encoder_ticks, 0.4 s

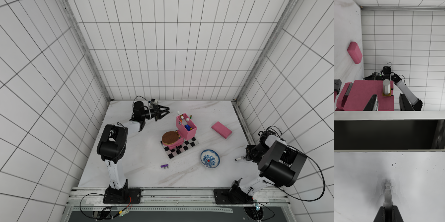R joints -39 93 53 -53 -3 53, 203 -453 31, 0 7 -100, -100 2 0, 11. L joints -12 111 65 45 63 -90, 436 57 229, 26 -97 -1, 1 0 100, 27. Camera -119 57 882, 64 1 -76, 0 -100 0
1609,3105,2656,1450,2011,2651,11,1911,3305,2786,2561,2763,1029,27

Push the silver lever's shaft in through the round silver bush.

1677,2942,2742,1283,1968,2715,0,1834,3089,2703,2447,2673,948,34
